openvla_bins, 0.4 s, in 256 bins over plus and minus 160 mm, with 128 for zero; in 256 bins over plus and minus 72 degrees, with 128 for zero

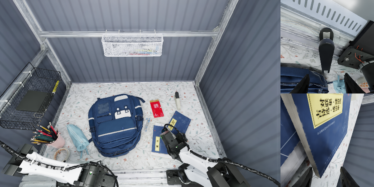R 263 281 873, 50 -12 86, 47 -79 -38, 45. L -210 426 702, -8 47 88, -91 32 -25, 59. Camera 903, -1 -63 -78

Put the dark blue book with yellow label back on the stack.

140 127 134 126 130 129 122 128 128 128 128 128 128 160
